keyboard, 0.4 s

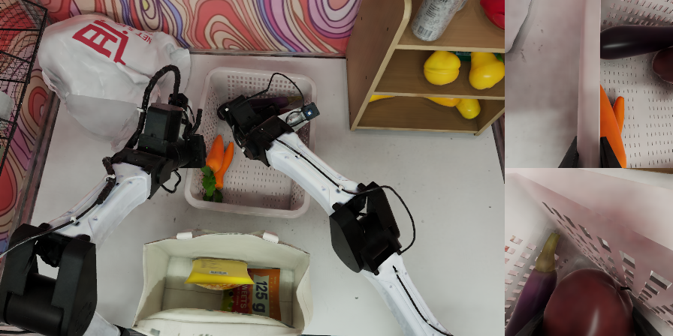R 79 862 483, 38 67 65, 50 44 -74, 62. L -116 813 398, 29 79 54, 96 -27 -12, 15. Camera 905, 1 92 39, 100 -1 0

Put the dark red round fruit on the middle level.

R> a2 r59 w2 i3 j2 x5 L> x5
